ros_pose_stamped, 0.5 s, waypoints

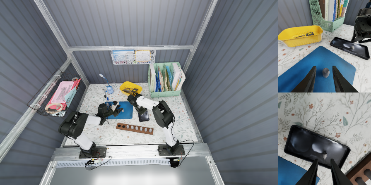R 319 -97 59, 15 -27 -95, -86 -51 1, 29. L 356 112 78, 60 -72 -35, -77 -64 1, 41. Camera -130 -60 892, 63 -1 -77, -3 -100 -1
right_pose: {position: {x: 0.3193, y: -0.0965, z: 0.0585}, orientation: {x: 0.859, y: -0.487, z: 0.136, w: 0.083}}
right_gripper: {position: 0.0295}
left_pose: {position: {x: 0.3563, y: 0.1124, z: 0.0778}, orientation: {x: 0.746, y: -0.347, z: 0.514, w: 0.243}}
left_gripper: {position: 0.0413}

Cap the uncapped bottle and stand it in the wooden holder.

right_pose: {position: {x: 0.3160, y: -0.0874, z: 0.0460}, orientation: {x: 0.862, y: -0.482, z: 0.138, w: 0.076}}
right_gripper: {position: 0.0305}
left_pose: {position: {x: 0.3566, y: 0.1067, z: 0.0711}, orientation: {x: 0.738, y: -0.349, z: 0.526, w: 0.240}}
left_gripper: {position: 0.0411}
